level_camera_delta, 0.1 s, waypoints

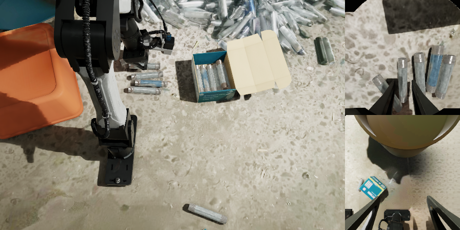R 124 442 -277, 44 90 -1, -2 0 -100, 94. L -88 720 513, 22 97 -4, -2 -4 -100, 33. Camera 750, 0 91 42, 100 0 0

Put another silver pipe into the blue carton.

R500500500500500500500 L498513502503500500501
